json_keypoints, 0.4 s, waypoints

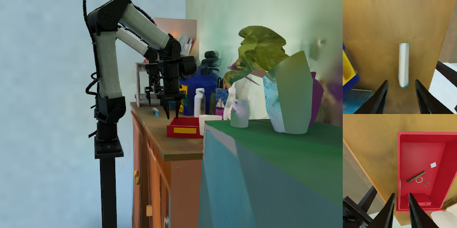R 241 -214 64, 8 7 -99, 93 -38 5, 27. L 264 192 52, 2 -9 -100, -100 4 -3, 54. Camera -33 -1180 249, 26 95 -17, 96 -27 1
{"right": {"points": [231.9, -222.4, 183.7, 219.6, -205.2, 63.3, 263.4, -222.9, 65.5]}, "left": {"points": [261.2, 202.2, 171.6, 227.2, 193.5, 51.1, 300.9, 190.4, 53.1]}}

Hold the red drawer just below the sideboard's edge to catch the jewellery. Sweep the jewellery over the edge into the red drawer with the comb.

{"right": {"points": [227.0, -223.0, 229.1, 209.0, -203.3, 109.7, 253.3, -220.8, 109.6]}, "left": {"points": [255.5, 207.4, 227.6, 220.9, 199.6, 107.0, 295.6, 195.7, 109.0]}}
